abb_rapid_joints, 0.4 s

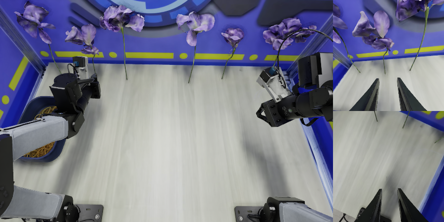R joints -1 71 69 -65 -10 -23, 275 -283 197, 38 17 -91, 42 -91 0, 33. L joints -5 90 38 34 -8 4, 447 290 152, 95 5 -31, 1 -99 -11, 38. Camera -11 5 702, 50 1 -87, 1 -100 0
T_ROB_R: MoveAbsJ [-0.5,71.3,69.1,-65.2,-10.0,-23.0], vmax, fine, tool0;
T_ROB_R: g_MoveTo 33.1;
T_ROB_L: MoveAbsJ [-5.3,90.1,38.0,33.9,-7.9,4.0], vmax, fine, tool0;
T_ROB_L: g_MoveTo 38.2;

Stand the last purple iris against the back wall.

T_ROB_R: g_MoveTo 34.1;
T_ROB_L: MoveAbsJ [-5.6,89.2,37.0,33.6,-8.8,3.8], vmax, fine, tool0;
T_ROB_L: g_MoveTo 38.3;
